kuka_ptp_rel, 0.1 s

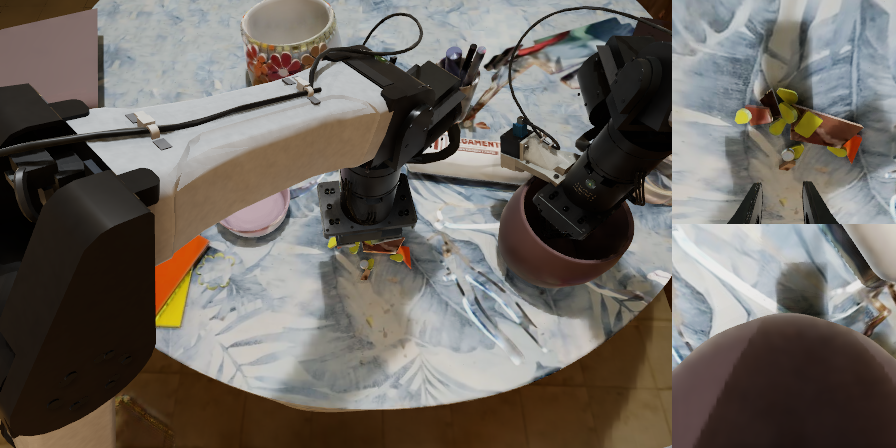R joints -1 102 71 -60 0 -41, 312 -258 66, -1 0 -100, 63 -77 -1, 18. L joints -42 118 94 -66 -1 -52, 291 -12 66, 0 1 -100, 17 -99 -1, 27. Camera 54 6 556, 46 3 -89, 3 -100 -1

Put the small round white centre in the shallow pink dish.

R: PTP_REL {A1 0.26, A2 0.06, A3 -0.31, A4 0.50, A5 -0.05, A6 0.00}
R: GRIP(0.0)
L: PTP_REL {A1 0.00, A2 0.06, A3 -0.23, A4 0.27, A5 0.00, A6 -0.01}
L: GRIP(26.4)
